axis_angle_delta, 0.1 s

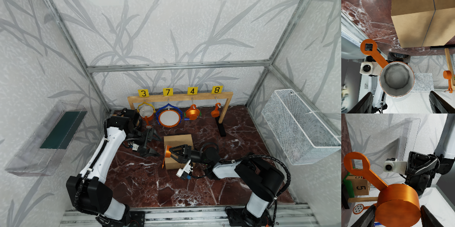R 252 63 221, 14 97 20, -15 -17 97, 58. L 264 122 254, -10 -76 -64, 99 -10 -3, 77. Camera -54 50 869, 65 1 -76, -2 -100 -3

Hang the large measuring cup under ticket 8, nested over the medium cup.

right position: -0.1 -0.1 0.1; rotation: 0.71 -0.71 0.01 0.4; gripper: 1.7
left position: -0.4 0.6 0.5; rotation: 0.16 0.99 0.05 0.9; gripper: 7.8
